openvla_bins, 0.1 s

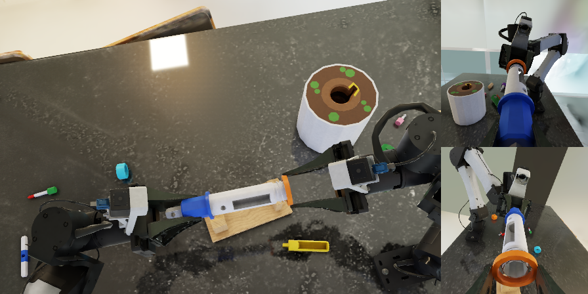R 108 61 552, -98 21 8, -19 -96 19, 44. L -42 94 569, 97 -21 -8, 16 89 -43, 30. Camera 844, -8 -38 -92

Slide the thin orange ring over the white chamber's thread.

128 128 127 129 128 128 0 128 128 128 128 128 128 0
